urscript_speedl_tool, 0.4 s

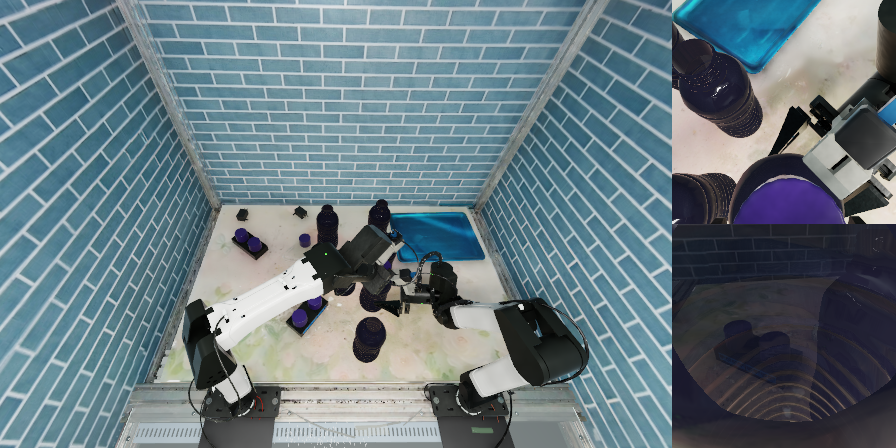R 140 748 374, -98 16 14, 14 -1 99, 74. L 124 618 370, 51 74 43, 64 1 -77, 58. Camera 882, 1 76 65, 100 -2 0

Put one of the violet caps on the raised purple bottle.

speedl(in_tool([-0.014, 0.037, -0.070, -0.23, 0.01, 0.05]), a=5) # right
rq_move(163) # right
speedl(in_tool([-0.034, -0.022, -0.063, 0.03, 0.01, -0.03]), a=5) # left
rq_move(60) # left
